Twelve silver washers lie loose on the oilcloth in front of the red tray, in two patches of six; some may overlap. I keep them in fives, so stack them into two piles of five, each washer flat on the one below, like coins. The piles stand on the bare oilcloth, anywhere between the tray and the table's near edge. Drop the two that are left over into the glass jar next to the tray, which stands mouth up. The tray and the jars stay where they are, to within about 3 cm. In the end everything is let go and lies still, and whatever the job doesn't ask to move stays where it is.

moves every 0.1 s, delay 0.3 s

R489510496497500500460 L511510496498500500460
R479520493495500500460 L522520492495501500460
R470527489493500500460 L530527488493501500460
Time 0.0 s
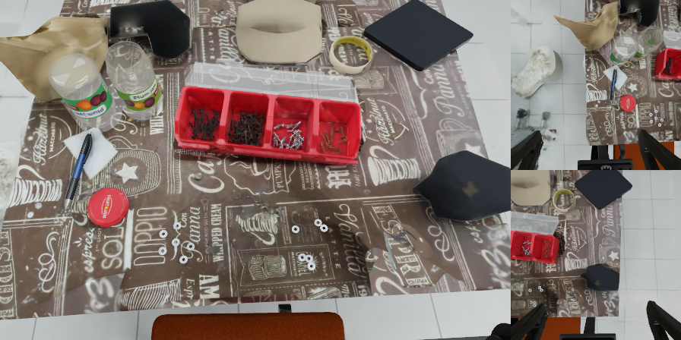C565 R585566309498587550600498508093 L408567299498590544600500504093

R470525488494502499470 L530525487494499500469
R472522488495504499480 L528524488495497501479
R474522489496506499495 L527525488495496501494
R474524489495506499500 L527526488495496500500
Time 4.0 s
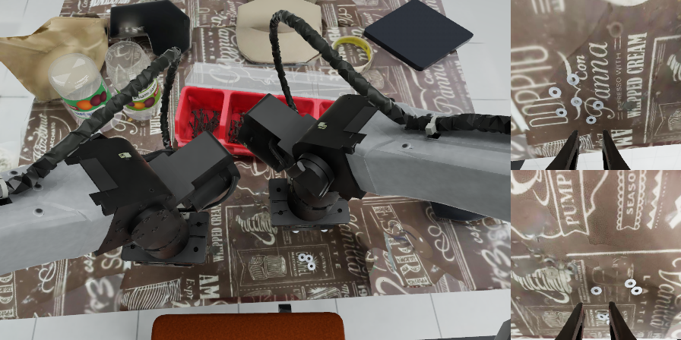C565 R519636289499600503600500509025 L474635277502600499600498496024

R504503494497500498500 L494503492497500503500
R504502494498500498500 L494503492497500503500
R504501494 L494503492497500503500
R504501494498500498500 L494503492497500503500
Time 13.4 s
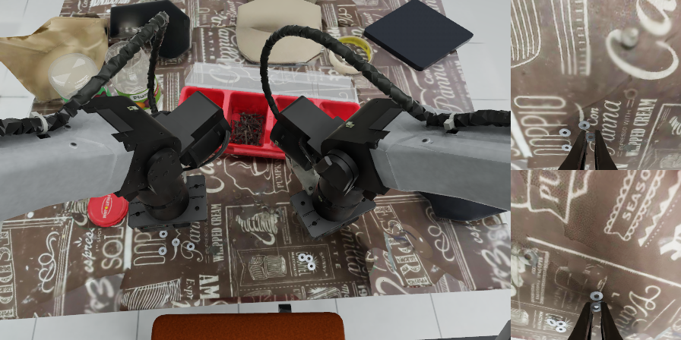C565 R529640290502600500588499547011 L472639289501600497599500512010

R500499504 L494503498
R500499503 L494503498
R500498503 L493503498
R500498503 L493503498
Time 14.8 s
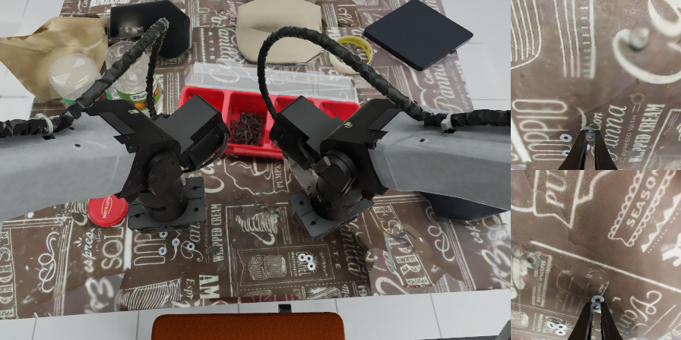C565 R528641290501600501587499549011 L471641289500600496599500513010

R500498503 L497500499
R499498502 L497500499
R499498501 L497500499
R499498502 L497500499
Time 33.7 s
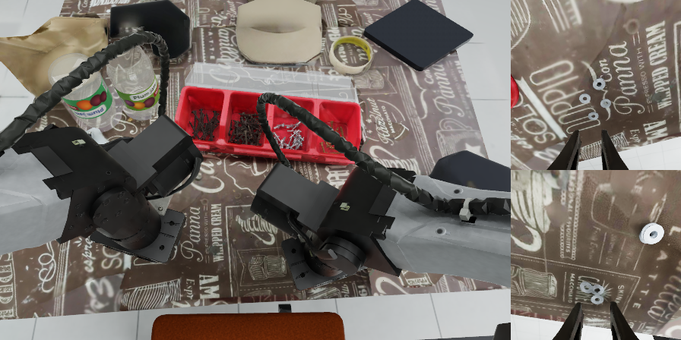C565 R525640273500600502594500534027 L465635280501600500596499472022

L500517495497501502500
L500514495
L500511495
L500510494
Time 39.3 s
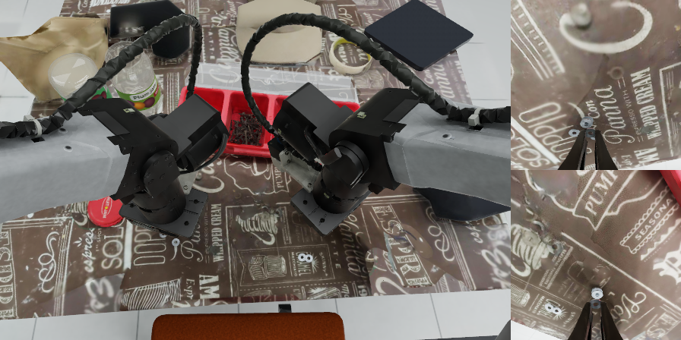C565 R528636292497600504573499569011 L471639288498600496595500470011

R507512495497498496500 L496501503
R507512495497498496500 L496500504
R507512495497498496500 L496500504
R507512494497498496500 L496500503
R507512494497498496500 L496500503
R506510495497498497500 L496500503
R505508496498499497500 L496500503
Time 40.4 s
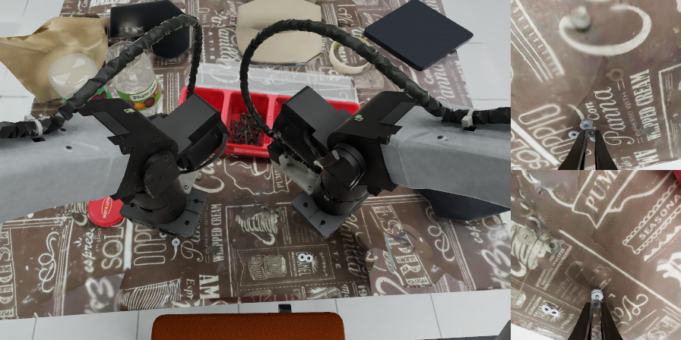C565 R528637292498600503572499570011 L471639288499600496595500470011

R505507497498499498500
R504507497498499498500
R505507497498499497500
R505507497498499497500
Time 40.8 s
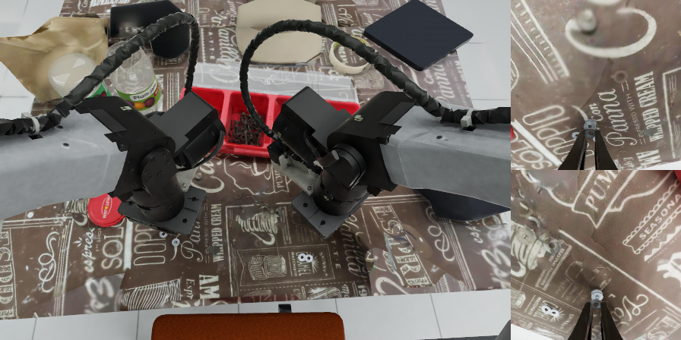C565 R528638292498600503572499570011 L470639289498600496595500470011

R505507496498499497500
R505506496498499498500
R505506496498499498500
R505506496498499498500 L500500499
R506506495498499497500 L501500498
R506506495498499497500 L501500498
R505505496 L501500498
R505505497 L501500498
R505505496 L501500498
R505505497 L501500498
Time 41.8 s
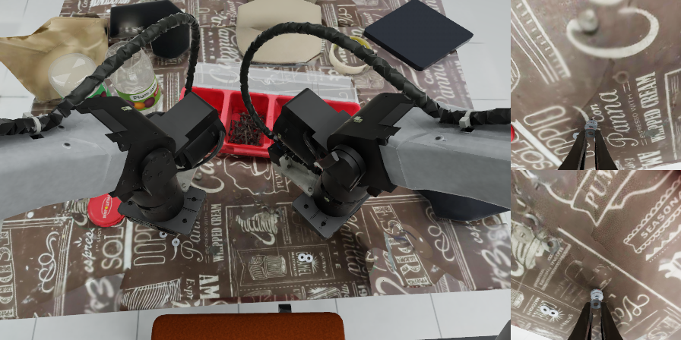C565 R528638291499600502571499570011 L470639289498600496595501470011

R504504497
R504504497
R504504497
R504504497
R504504497
R504504497
R504504497
R504503497
R503502498
R502501499
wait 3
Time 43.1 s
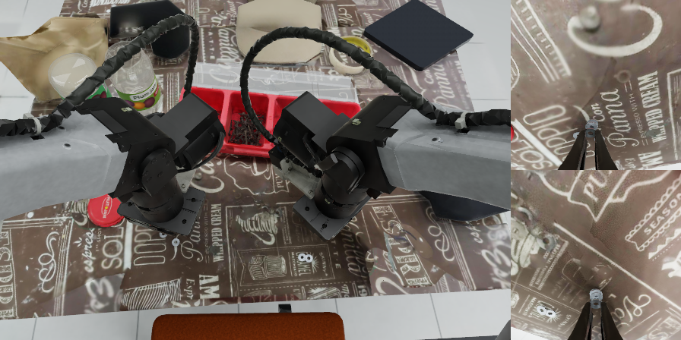C565 R529639291500600502571499570011 L470639289498600496596501471011

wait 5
R501500499500500500509 L500499500500500500514
R500500499500500500509 L500499500500500500508
R500499500500500500506
hold
hold
R499499501
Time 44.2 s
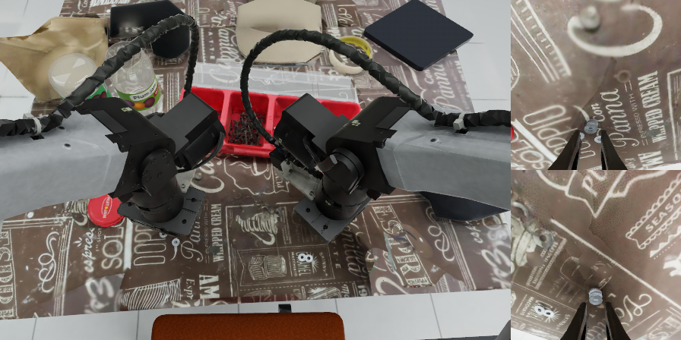C565 R530639290501600501571499571019 L470639289498600496596501471020

R499499501
R499499501
R499499501
R499495501 L500495500
R499491501 L500491500
R497489496501493501506 L500490497500496500505
R494487491502486502506 L502490496501492499505
R491486488503481503500 L503491494501488499500
R490485484503478504500 L503492492501487499500
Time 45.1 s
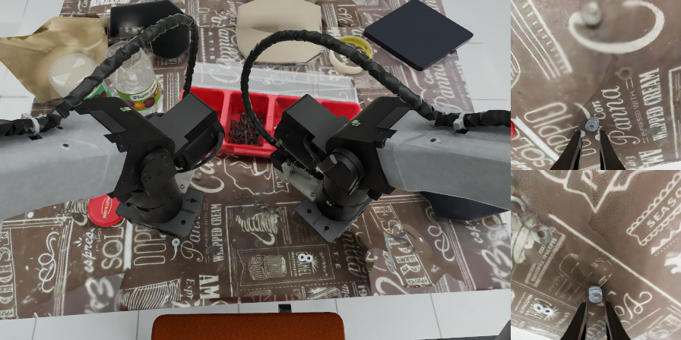C565 R530639290502600500571499571020 L469639288497600495596501471020

R492487482502477503500 L501495489500486499500
R493490482502477502500 L499497488499486500500
R493492482502476502500 L498499487499486500500
R493494482502476502500 L499500487499486500500
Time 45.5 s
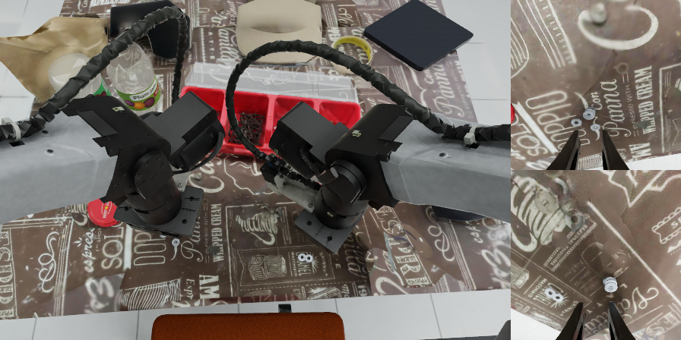C565 R529637287501600501560499580024 L470636287499600497598500479023

R495495481502476502500 L498503486499486500500
R496497482501478502500 L497504486499486500500
R497497486501483502500 L498504489499489500500
R494499495502487503500 L501506495500491500500
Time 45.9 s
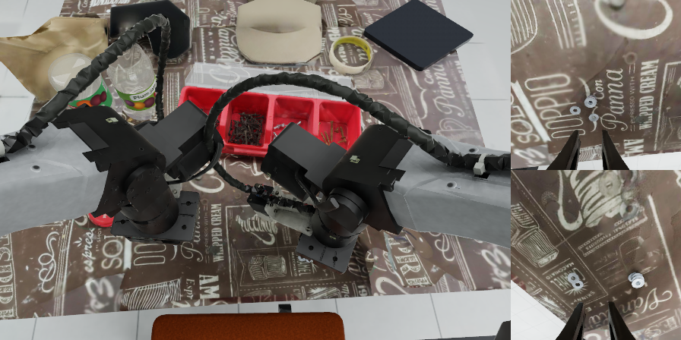C565 R527636281500600501539499592024 L470635284500600497600500493023

R492501500502490504500 L505507501501493499500
R491502503503492505500 L506509503501493499500
R490504504503492505500 L505511503500494499500
R489505505502493504500 L505513503500494500500
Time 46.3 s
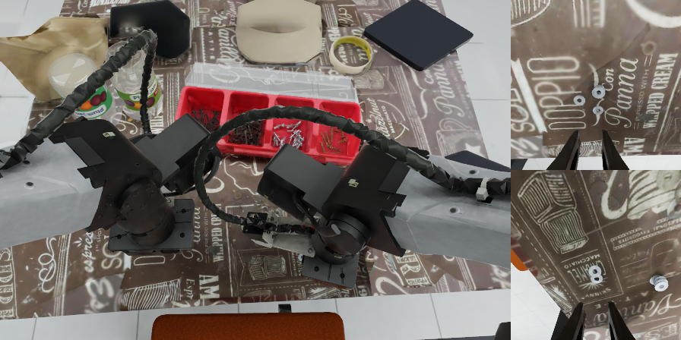C565 R527637276501600500520499598024 L469636280499600496600501505023

R489506505502493504500 L504516502499495500500
R490505504502494503500 L503515501499496501500
R491503503502496503500 L502512500
R493501502501497503500 L501509499
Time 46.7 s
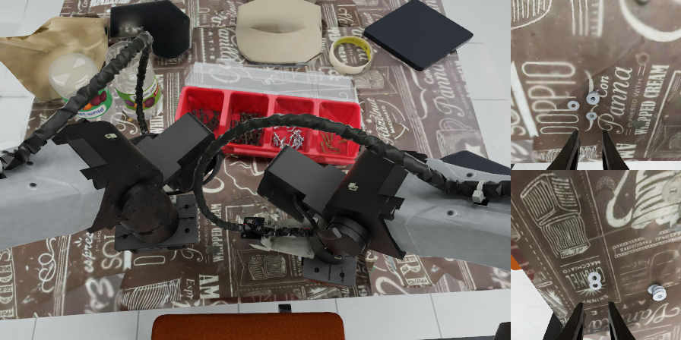C565 R526638277499600502514498599024 L470637282502600498599498511023

R494501501501498503500 L500508498
R495501500 L500509498
R495500500 L500509498
R495500500 L499508497
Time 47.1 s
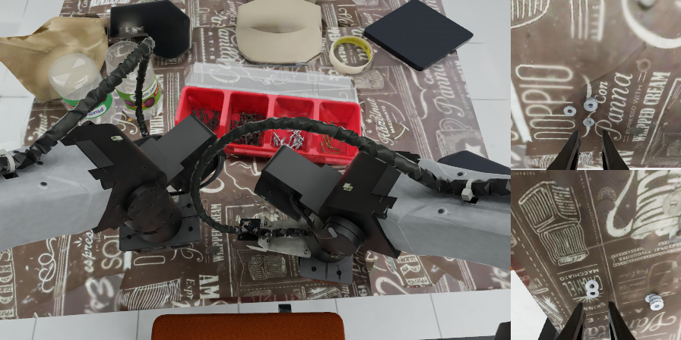C565 R525639278498600503510497599024 L471638282502600499599498514023

R495499500 L499509497
R495499500 L499509497
R495499500 L499508497
R495499500 L499508497
R495499500 L499508497
R495499500 L499508497
R496499499 L499508497
R497499499 L499507498
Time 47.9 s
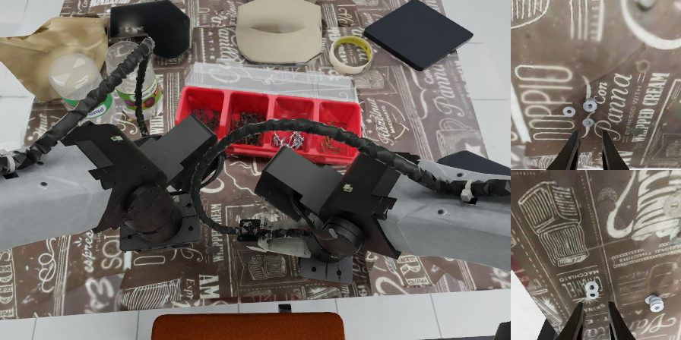C565 R525640278498600503510497599024 L471638282503600499599498515023

R498500499 L499505499
R498499499 L500502500
R498499499
R498499499
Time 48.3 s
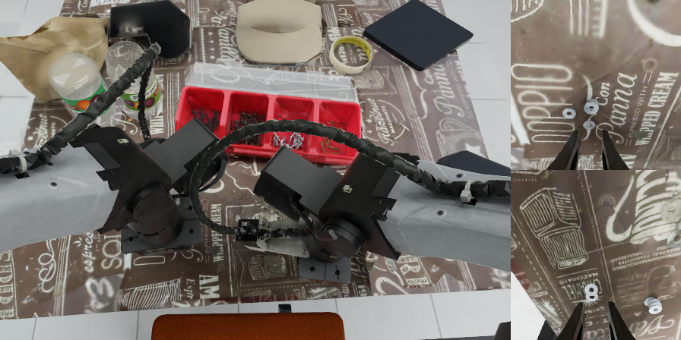C565 R525640278497600504509496599024 L471640282501600498599499514023

R498499499
R498499499
R498499499
R498499499
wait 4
R501503499499500499500 L499503499499500501500
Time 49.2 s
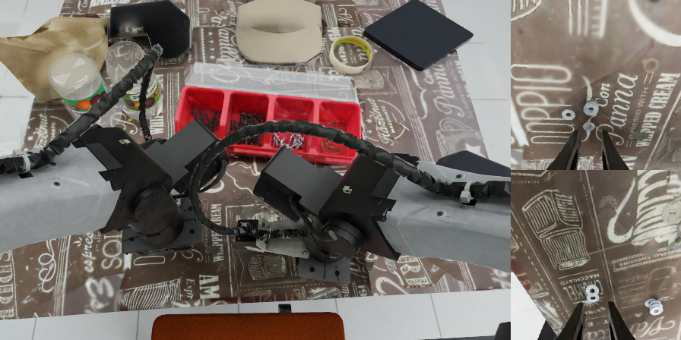C565 R524640278496600504509497600024 L471640282501600498599499514023

R503507497498500497500 L498506498498500502500
R504510497498500496500 L497509497497500503500
R505513496497500495500 L496510497497500503500
R505512497497500495500 L497507497497500503500
R505509497498500496500 L498506498498500502500
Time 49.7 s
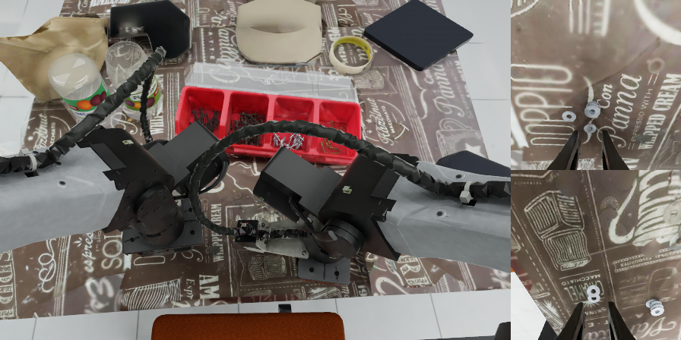C565 R524640278496600503509497600024 L471641281500600496599501514023

R503505499 L498505498
R503503499 L498504498
R502503499499501499484 L499503499499500501484
R502502500500501499484 L499503499499500501484
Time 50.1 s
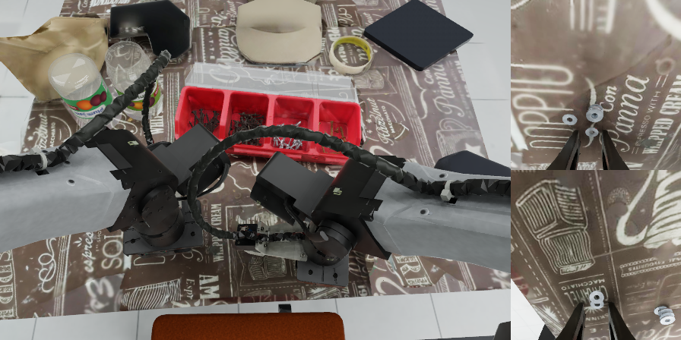C565 R525642277499600501509499600024 L470642281499600495599502514023

R502502500500500499492 L497502498499500502492
R502502500 L496502498
R502501500 L496501499
R502500500 L496500499
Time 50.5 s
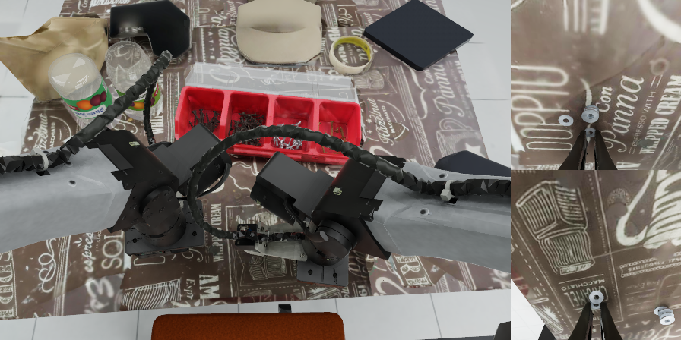C565 R525642277499600501509499600010 L471642281500600496599501514010

R500482502501501501500 L498482500501500500500
R498465503502501503500 L500464502502500498500
R502466512502508503500 L499464506502506498500
R506475521501514501500 L500469513503513497500
R515491524498520498500 L497482514501519499500
R520499525496523496500 L493490513500522501500
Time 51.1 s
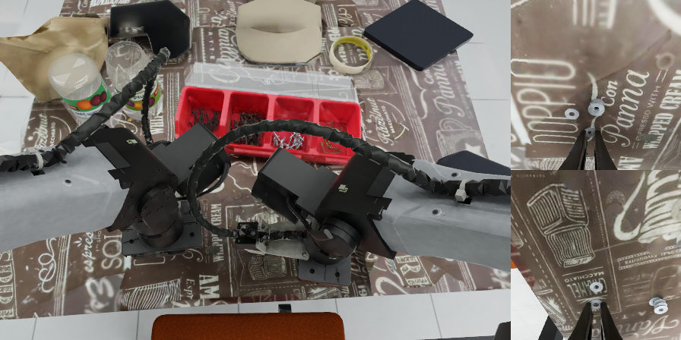C565 R524638278497600503509498600010 L470639281499600495599502513010

R516500525497522496500 L495490516500522500500
R511498523498520497500 L497491516501521500500
R507497521499517498500 L499491516501519499500
R505502513499514498500 L500497512501515500500
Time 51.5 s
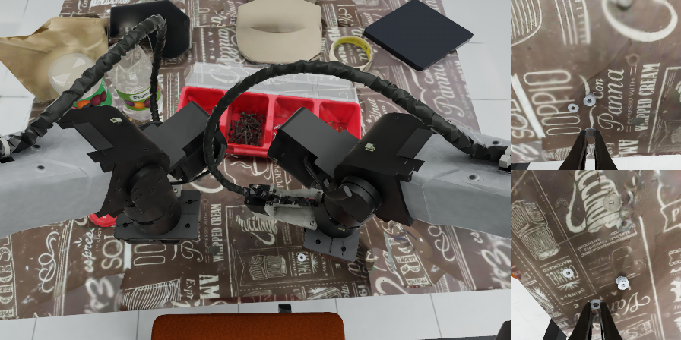C565 R527633285496600504526497597010 L470635284499600496600500498010

R505507507498512498500 L500502509500512500500
R503511503498510497500 L500505506500509500500
R503512504498509498500 L501504507500507499500
R502512504498509498500 L501505507501506499500
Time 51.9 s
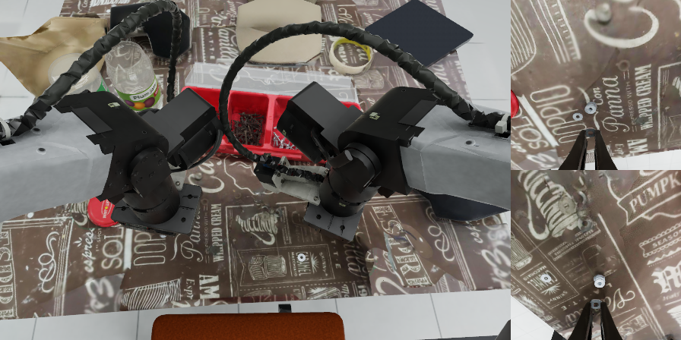C565 R529633290497600504539498592010 L470634287498600496598501481010

R502513504499508498500 L501506507501506499500
R503513503499508498500 L500507506500505499500
R503511502499507498500 L499505505500504499500
R504508501499505498500 L499503504
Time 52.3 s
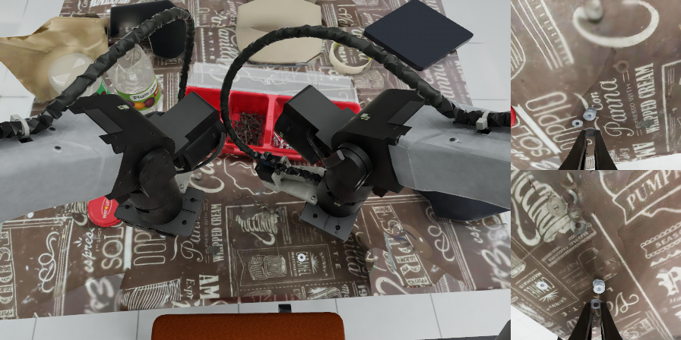C565 R529635291498600502544499590010 L470637287497600496597501474010

R504506501499504498500 L499500504
R504506501499504498500 L499499504
R504506501499503498500 L498499503
R505506501499503498500 L498499503
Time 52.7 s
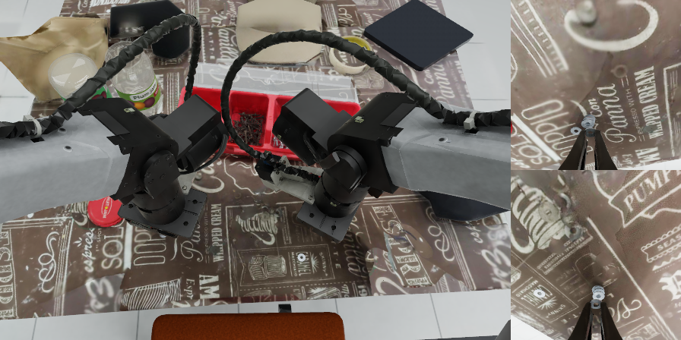C565 R528637291498600502547499588010 L470638288497600496596501471010

R505506500499503498500 L498499503
R505505500499503498500 L498499503
R505505500498503498500 L498499503
R505505501499503498500 L499499503
R505505501499503498500
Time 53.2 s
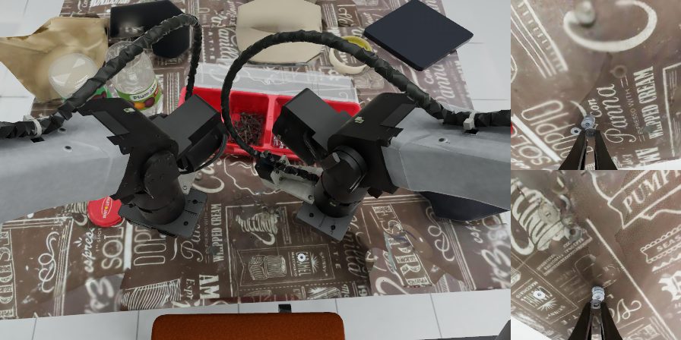C565 R528637291498600503548499588010 L470638288497600496596501471010

R505505501499503498500
R505505501499503498500
R504505501499503498500 L502500500
R504504500499503498500 L502500499
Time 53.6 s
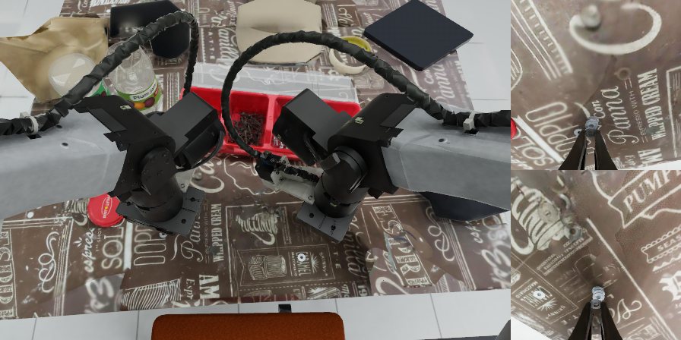C565 R528637291498600503548499588010 L469638289497600496596501471010

R503503500 L502500499
R502502500 L502500499
R502502500 L502500499
R502502500 L501500498
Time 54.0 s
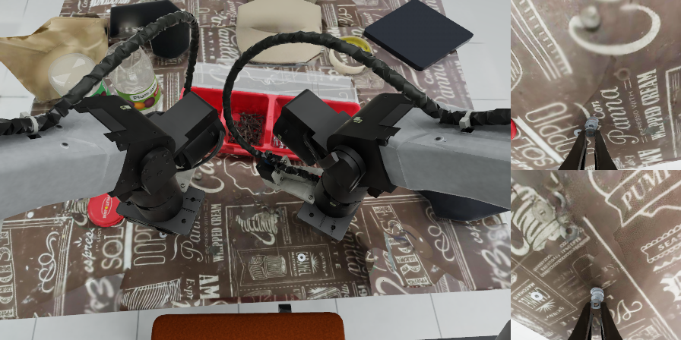C565 R529638291499600502549499587010 L470638289497600496596501470010

R502502500 L501500498
R502502500 L501500498
R502502500 L502500499
R502501500 L501499499
L501499499
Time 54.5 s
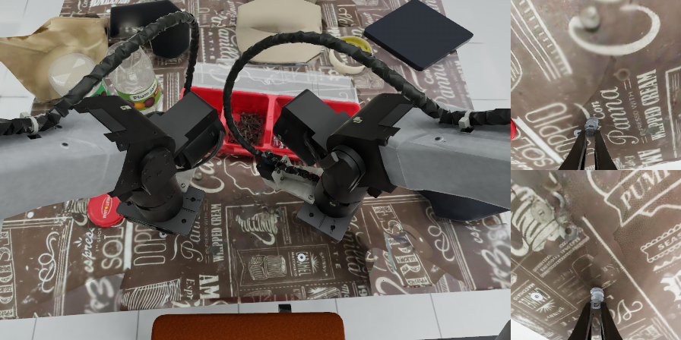C565 R529638291499600502550499587010 L470638289498600496596501470010

hold
hold
hold
hold
hold
L501500499
hold
hold
hold
hold
hold
hold
hold
L500500499
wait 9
R500500500500500500509 L501499500501500500509
R500500500500500500509 L501499500501500500509
R500500500500500500507 L501499500500500500506
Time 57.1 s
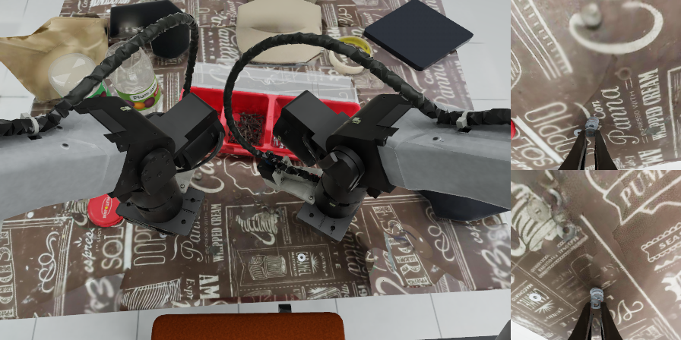C565 R529638291499600502550499587010 L469639288497600496596501471010

hold
hold
hold
hold
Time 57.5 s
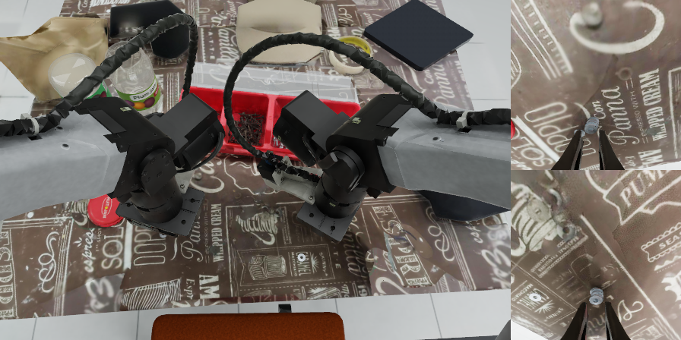C565 R529638291499600502550499587018 L469639288497600496596501471018

hold
R500496500 L501495501
R500492500 L501491501
R495491490500500500506 L497490499501507500509
R488489482501500501506 L494489498502514499509
R483489476 L490490496502519499505
R481489471502500503500 L486493493502523499500
R488491480501501503500 L489497493500518501500
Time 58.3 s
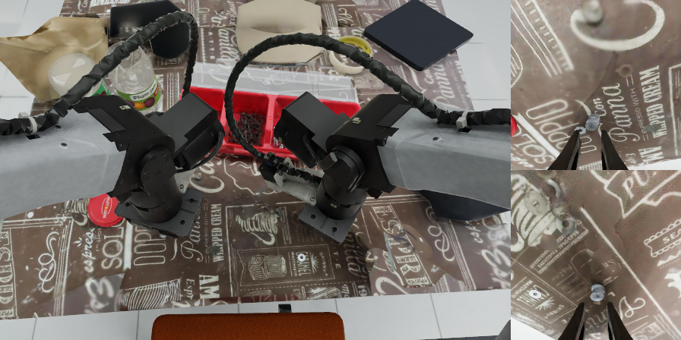C565 R530638290501600500551499586023 L469638288497600496595501469024

R491494482 L488500494500517501500
R492496482 L488502495500515501500
R492497480500501502500 L486503494500514501500
R491496484 L489501497500512500500
